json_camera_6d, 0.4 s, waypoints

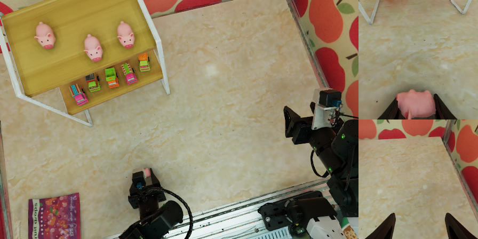R 318 -27 602, -10 -69 71, 99 -13 1, 70. L -110 175 725, -23 -69 69, 97 -24 7, 44. Camera 769, 0 -19 -98
{"right": {"position": [0.318, -0.027, 0.602], "rotation": [-0.083, -0.709, -0.700, 0.992, -0.129, 0.013], "gripper": 0.070}, "left": {"position": [-0.110, 0.175, 0.725], "rotation": [-0.118, -0.685, -0.719, 0.967, -0.245, 0.074], "gripper": 0.044}}

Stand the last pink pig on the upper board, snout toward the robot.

{"right": {"position": [0.319, -0.027, 0.603], "rotation": [-0.083, -0.709, -0.700, 0.992, -0.129, 0.012], "gripper": 0.070}, "left": {"position": [-0.103, 0.185, 0.717], "rotation": [-0.283, -0.914, -0.290, 0.950, -0.308, 0.046], "gripper": 0.039}}
